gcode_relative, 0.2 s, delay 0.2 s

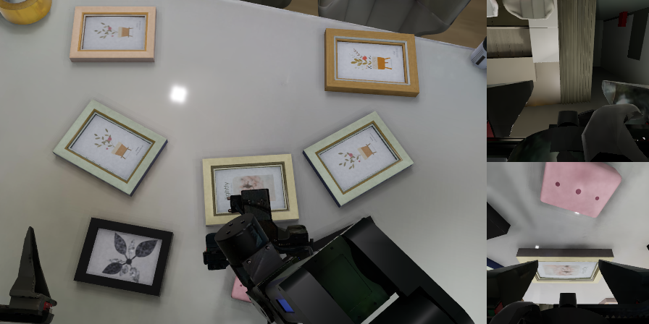R 315 -60 50, 52 6 -85, -12 99 0, 84. L 247 240 343, 100 -4 -8, 4 100 1, 84. Camera 153 -13 846, 35 -3 -94, 2 -100 4

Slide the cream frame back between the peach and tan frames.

T1 G91 G1 X0.4 Y0.0 Z-2.3
